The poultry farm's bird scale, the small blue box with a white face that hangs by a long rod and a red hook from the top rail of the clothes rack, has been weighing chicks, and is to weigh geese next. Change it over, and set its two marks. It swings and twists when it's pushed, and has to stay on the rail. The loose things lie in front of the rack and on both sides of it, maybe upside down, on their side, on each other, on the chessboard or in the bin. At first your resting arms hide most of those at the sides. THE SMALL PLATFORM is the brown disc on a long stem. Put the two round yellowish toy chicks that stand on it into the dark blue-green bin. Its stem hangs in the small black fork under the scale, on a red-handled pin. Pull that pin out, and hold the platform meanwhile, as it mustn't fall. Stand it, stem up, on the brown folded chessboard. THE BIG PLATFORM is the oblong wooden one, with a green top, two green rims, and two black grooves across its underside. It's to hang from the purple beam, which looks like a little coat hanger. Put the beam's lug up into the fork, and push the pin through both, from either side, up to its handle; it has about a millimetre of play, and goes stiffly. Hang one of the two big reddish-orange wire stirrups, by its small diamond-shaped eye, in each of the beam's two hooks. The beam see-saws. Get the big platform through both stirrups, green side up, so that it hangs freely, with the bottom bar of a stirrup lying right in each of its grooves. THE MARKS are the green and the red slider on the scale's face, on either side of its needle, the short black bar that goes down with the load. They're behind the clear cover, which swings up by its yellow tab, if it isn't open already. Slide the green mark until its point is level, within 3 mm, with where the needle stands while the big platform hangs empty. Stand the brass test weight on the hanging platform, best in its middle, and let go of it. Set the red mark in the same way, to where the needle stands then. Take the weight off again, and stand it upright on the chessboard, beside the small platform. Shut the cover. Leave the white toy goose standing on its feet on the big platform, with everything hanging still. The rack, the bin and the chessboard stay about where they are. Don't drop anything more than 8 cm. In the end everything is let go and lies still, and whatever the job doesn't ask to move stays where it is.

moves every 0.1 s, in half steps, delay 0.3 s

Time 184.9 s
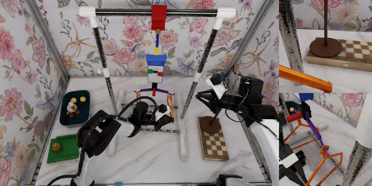C551 R558643362429540558563501577017 L540692360598519508509497400007

L484498501498494510494
L490496500498498506494
L491494499
L491490499
L491490499
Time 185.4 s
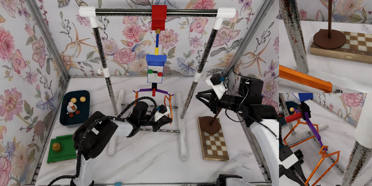C551 R558643362429540558563501577017 L538693360596525512513498401007

L494490498
L497490498
L498496499
hold
hold
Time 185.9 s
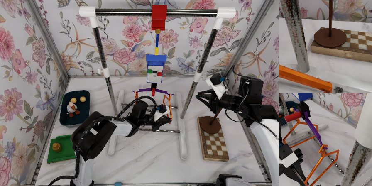C551 R558643362429540558563501577017 L537693360596527513514498401007

hold
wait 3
L501498498500500500520
L501498498500500500520
L501498498500500500516
hold
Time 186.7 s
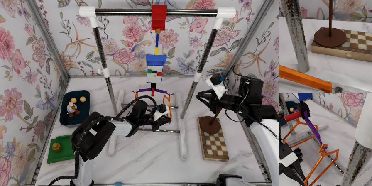C551 R558643362429540558563501577017 L537693360595527513514498401007

hold
hold
L480492494
L459486489
L450480463
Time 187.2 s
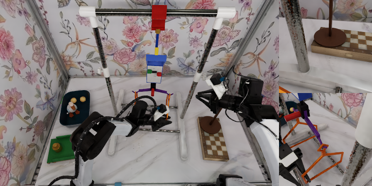C551 R558643362429540558563501577017 L537693360595527513514498401025

L456474445498498499500
L469478432
L467486450494492501500
L463498469491482503500
L451508486487474505500
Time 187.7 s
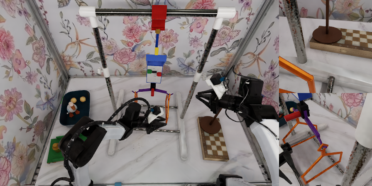C551 R558643362429540558563501577017 L528689354595527514515498401025

L447512495484470506500
L444512500482466505505
L442514503479464505505
L437516507479462505500
L435516509479462505500
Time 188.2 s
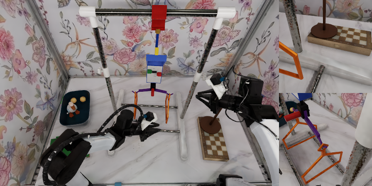C551 R558643362429540558563501577017 L520687346593529521524495403026

L437518507481462506500
L438518505478464507500
L438520505478464507500
L436522504478464507500
L434526503477464508505
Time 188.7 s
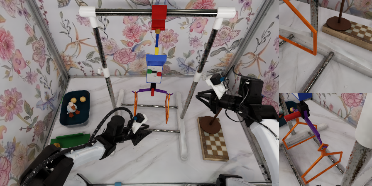C551 R558643362429540558563501577017 L508686344587532537542489410029

L434528500477464508505
L431528501477464508505
L430530500474462509500
L430532500474462509500
L431532498474462509500
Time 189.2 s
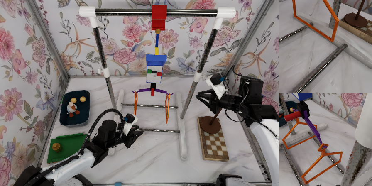C551 R558643362429540558563501577017 L497686343578537550558484420034

L432536496474464509500
L432536496474464509500
L431534494474464509500
L431534494474464509500
L430532492474464509505
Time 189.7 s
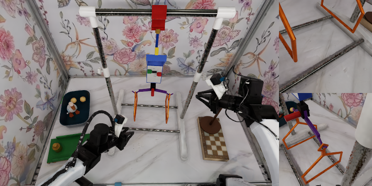C551 R558643362429540558563501577017 L485686342567543561573479435036

L427530493474464509505
L427526493475464507505
L430518492478464507500
L432512492479464505500
L436506494481466506500
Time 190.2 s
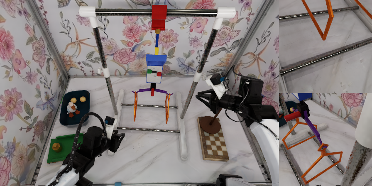C551 R558643362429540558563501577017 L473689340553552567585476452041

L435502496482466505500
L436500494482466505500
L434500493482466505500
L435500491482466505500
L432498492484466506505
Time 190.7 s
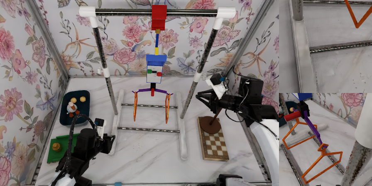C551 R558643362429540558563501577017 L462691338539560570592475470042

L434498490484466506505
L434500490484466506500
L436498490484468506500
L436496490485468504500
L438496491485470504500
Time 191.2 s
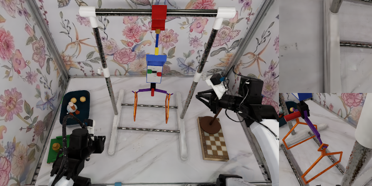C551 R558643362429540558563501577017 L449692336521567571597476494046

L438498491484470506505
L439500489483472507505
L436500490483472507500
L434498490483470507500
L434498490484470509500
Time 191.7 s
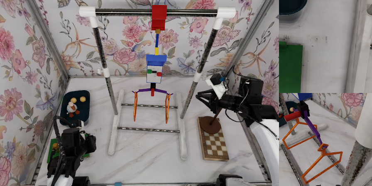C551 R558643362429540558563501577017 L437692334506573568596477516050

L436496490484472509500
L436496490484474509500
L436496490484474509500
L436496490484474509505
L436496490484474509505
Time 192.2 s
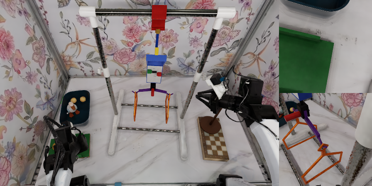C551 R558643362429540558563501577017 L425693332491579560591482537051

L432494489484472509505
L431494491484472509500
L449494493487480508500
L453494494488482506500
L456492496490482508500
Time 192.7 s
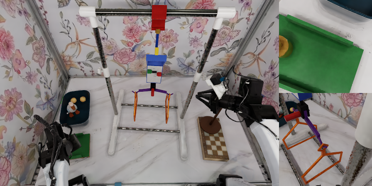C551 R558643362429540558563501577017 L414694330479584551583488554057

L452490496490482508500
L458490497493484507500
L462490498493486507500
L466490500494488508500
L466488503495488507500
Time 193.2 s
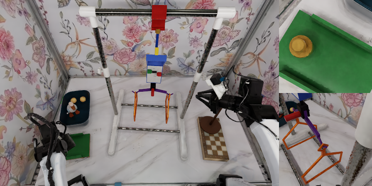C551 R558643362429540558563501577017 L407695328473587541577493564057

L464488502495486507500
L463488504495486507500
L468488504497488508500
L474488506498490506500
L479488505499492504500
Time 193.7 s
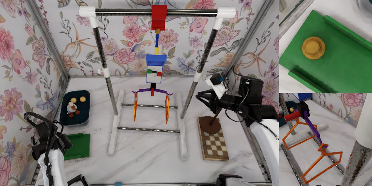C551 R558643362429540558563501577017 L403696327470588536573497568057

L481488506499494504500
L481488506499494504500
L483488507499494504500
L487490505500496503500
L491494503
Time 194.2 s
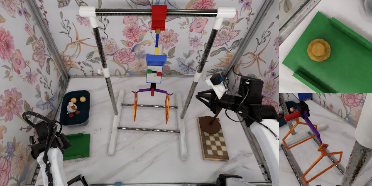C551 R558643362429540558563501577017 L401696327468588535572498570057

L496498499
hold
hold
hold
L493518507
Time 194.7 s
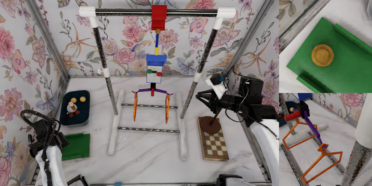C551 R558643362429540558563501577017 L399694327466588534570499571057

L484536513
L474562521
L474576521
L476576520
L486546517503506502500
L489534519505508503500
L493532517505508503500
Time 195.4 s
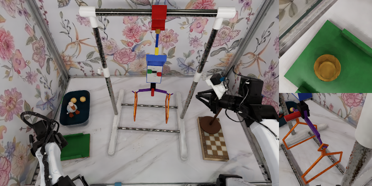C551 R558643362429540558563501577017 L395701329466588532568500573057

L495542514500506500500
L500542507498506499500
L501536506500506497500
L502530504501506498500
L503532502500506497500
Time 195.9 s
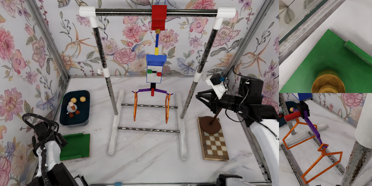C551 R558643362429540558563501577017 L391708333464587533568500574057

L507534500497508498500
L507534500497508498500
L511530498498506496500
L512524496498506496500
L513520495498506496500
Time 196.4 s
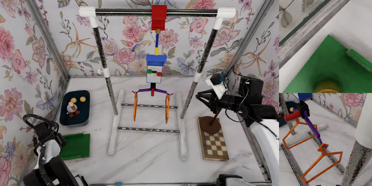C551 R558643362429540558563501577017 L389712335464587534568500574057

L515520493498506496500
L516520491496506495500
L517522490496506495500
L514518490496506495500
L509510494
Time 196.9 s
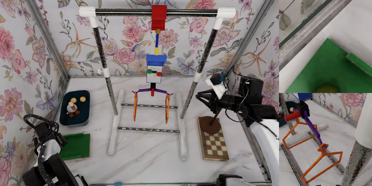C551 R558643362429540558563501577017 L388713336463586534568500573057

L503504500
hold
hold
hold
hold
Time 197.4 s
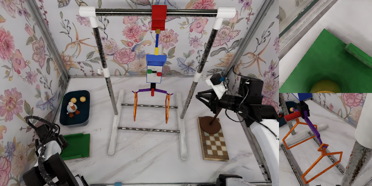C551 R558643362429540558563501577017 L390715334466588534570499571057

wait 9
L506478492
L513458485
L524426476
L529400472
L532402471
L536422466495498497500
L532462468490498493500
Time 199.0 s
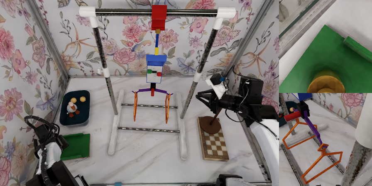C551 R558643362429540558563501577017 L392709332465587535570499571057

L523486474490498493500
L514494483492496494500
L507492490
L503488495
L501484498
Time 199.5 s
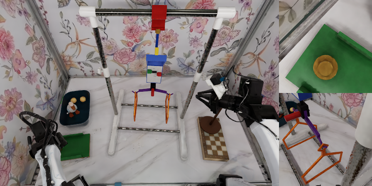C551 R558643362429540558563501577017 L395698329466587536571499571057

L500486500
L500490500
L500496500
hold
hold
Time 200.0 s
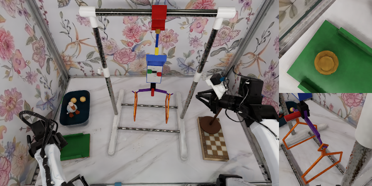C551 R558643362429540558563501577017 L396697328466588533570499572057

hold
L495514507
L489530512
L484554520
L480572522
L482572519
L481556521
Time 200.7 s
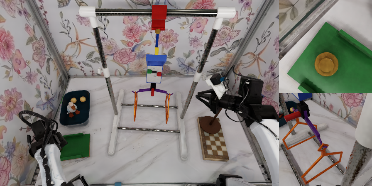C551 R558643362429540558563501577017 L395698329466588534569499572057

L481542521505502503500
L483538517505502503500
L486534512
L490532508
L492532504
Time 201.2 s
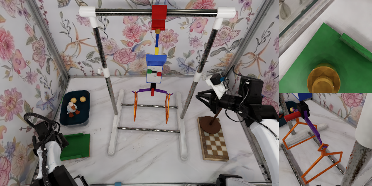C551 R558643362429540558563501577017 L393708332466588533569500572057

L493534503
L494536501
L494534501
L498528499
L501524496
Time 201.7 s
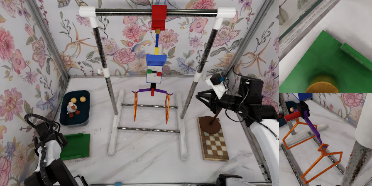C551 R558643362429540558563501577017 L391711335465587534569499572057

L502522494
L503522492
L506522492
L506524492497504498500
L505520493
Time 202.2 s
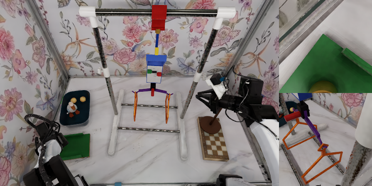C551 R558643362429540558563501577017 L390712336464587535569499573057

L502510497
hold
hold
hold
hold
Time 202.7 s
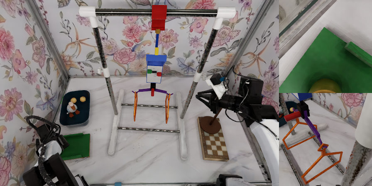C551 R558643362429540558563501577017 L390715334466588534570500572057

hold
L500500500500498500460
L500500500500500500460
L502500501501500498461
L502500501500500500463
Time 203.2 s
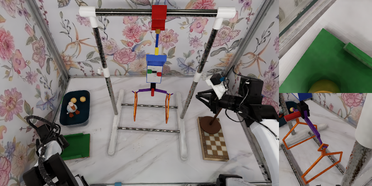C551 R558643362429540558563501577017 L390715335466588534570500571057

L500500500500500500463
L500500500500500500463
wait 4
L500476500
L500452500
L513434506502502501490
L521414519505504503490
L533422537513506509490
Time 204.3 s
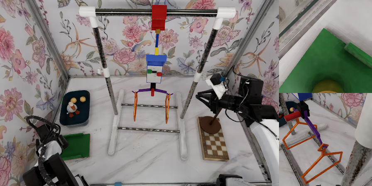C551 R558643362429540558563501577017 L391715334466588533570500571038

L545440548518506510490
L551462545518504510490
L552474541516500509490
L550478540515496506490
L549476541514494505490
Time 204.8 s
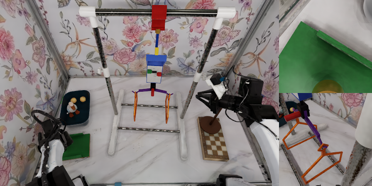C551 R558643362429540558563501577017 L400708337470588536576498565038

L546472546513492502490
L547472548510490500490
L545470551507484497490
L544460560505482496490
L544456567507478497490
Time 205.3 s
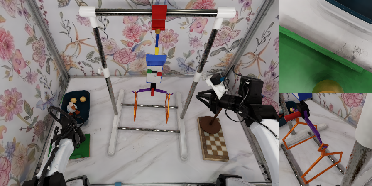C551 R558643362429540558563501577017 L413709342474588540580496560038

L545458565504476498490
L545468561503474502490
L544472555503474507490
L543476554507476515490
L543478554511478520490
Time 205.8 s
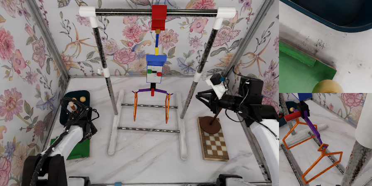C551 R558643362429540558563501577017 L428709351479592534578495563038

L530494548513480519490
L517506541513482519490
L502504533515482517490
L492502533517486514490
L488498531518488513490
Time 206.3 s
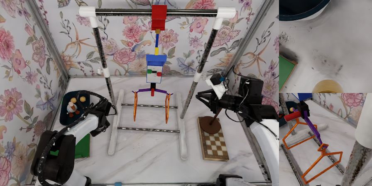C551 R558643362429540558563501577017 L440710358474592530575500566038

L488500528516492511490
L487506518512494511490
L487506515509494511490
L487496515509494511490
L489494516510494510490
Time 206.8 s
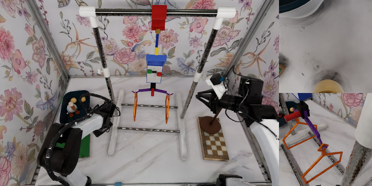C551 R558643362429540558563501577017 L441716360470590530571500570038

L487496515510496510490
L488502514509496511490
L486502512506496512490
L489500509505496511490
L489500505503496509490
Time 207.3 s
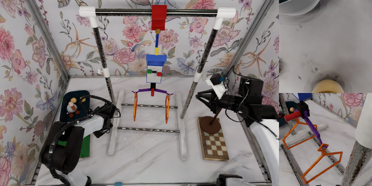C551 R558643362429540558563501577017 L441719360470590531571499570038

L489500502501496508490
L489500502501496508490
L489500502501496508490
L490500500501496508490
L493500500501496506490
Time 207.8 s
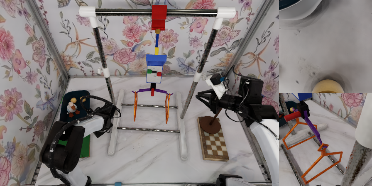C551 R558643362429540558563501577017 L441719362469589533571499571038

L494500498
L497500498
hold
hold
L500500497499500502523
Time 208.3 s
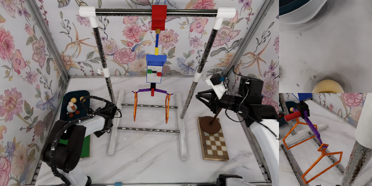C551 R558643362429540558563501577017 L440719362465588534570500572038

L500500497499502502523
L498500499497500500521
hold
hold
L504500498
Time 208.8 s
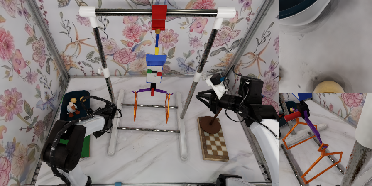C551 R558643362429540558563501577017 L440719362464587534569500572059

L512478494
L518456488
L526426484
L531400480505502496500
L522396476505498496500
